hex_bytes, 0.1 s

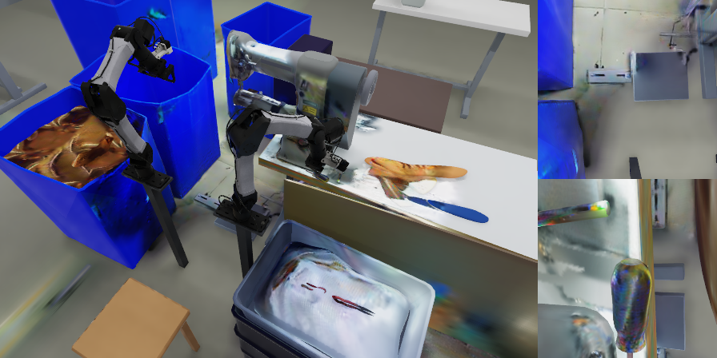R 202 926 885, 23 95 19, -51 28 -81, 49. L -423 715 1185, 24 88 41, 88 -2 -47, 92. Camera 1021, 0 75 66, 100 0 0

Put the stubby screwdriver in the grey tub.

7FE7F382380080080073D800800800800800800000
